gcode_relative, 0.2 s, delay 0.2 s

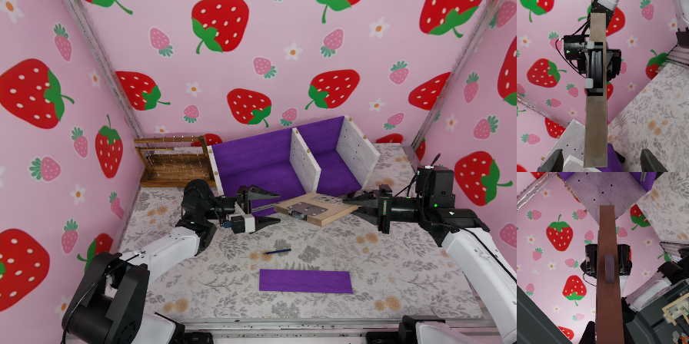R 253 -144 289, 21 96 -16, -61 0 -79, 15. L 254 31 281, -7 -100 6, -62 0 -78, 58. Camera -94 55 836, 64 2 -77, 0 -100 -3

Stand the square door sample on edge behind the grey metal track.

T1 G91 G1 X0.0 Y0.0 Z0.0 A0.0 B0.0 C0.0 S0.0
T2 G91 G1 X-1.6 Y-1.5 Z1.3 A-0.2 B-0.4 C-0.3 S40.5
